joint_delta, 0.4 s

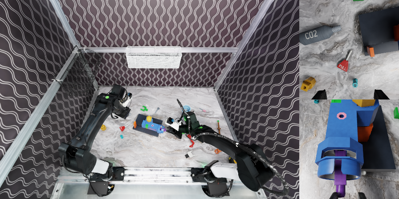R joints 28 76 37 -9 -31 -32, 249 -74 114, 26 73 -63, 95 -32 2, 21. L joints -16 84 85 -71 0 11, 307 215 227, 33 -8 -94, -44 -89 -8, 54. Camera -104 45 890, 62 1 -79, 1 -100 0

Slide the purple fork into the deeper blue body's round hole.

R503492483491499494479 L500500500500500500501
